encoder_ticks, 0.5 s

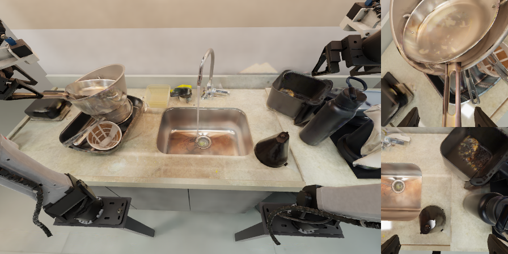R joints -12 76 98 -83 -7 -12, 277 -349 494, 50 2 -87, 3 -100 0, 93. L joints 47 96 103 -91 31 98, 272 477 440, 45 -27 -85, -75 -63 -19, 60. Camera -85 -5 718, 62 4 -78, 4 -100 -2
1913,2911,3162,1106,1972,1915,93,2587,3136,3222,1017,2404,3166,60

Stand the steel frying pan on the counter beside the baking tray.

1913,2911,3162,1106,1972,1915,93,2541,3182,3200,1018,2364,3110,20
